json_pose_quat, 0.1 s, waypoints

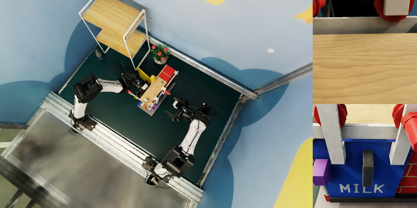R 375 -171 174, 6 94 -34, 100 -6 1, 91. L 374 -36 137, -9 -100 1, -100 9 -1, 41. Camera 183 -180 1007, 18 11 -98, 53 -84 1
{"right": {"position": [0.375, -0.171, 0.174], "rotation": [0.393, -0.594, -0.562, -0.420], "gripper": 0.091}, "left": {"position": [0.374, -0.036, 0.137], "rotation": [0.522, 0.474, -0.521, 0.481], "gripper": 0.041}}

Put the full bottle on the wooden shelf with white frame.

{"right": {"position": [0.375, -0.170, 0.174], "rotation": [0.394, -0.595, -0.561, -0.419], "gripper": 0.092}, "left": {"position": [0.377, -0.037, 0.134], "rotation": [0.517, 0.485, -0.512, 0.485], "gripper": 0.042}}
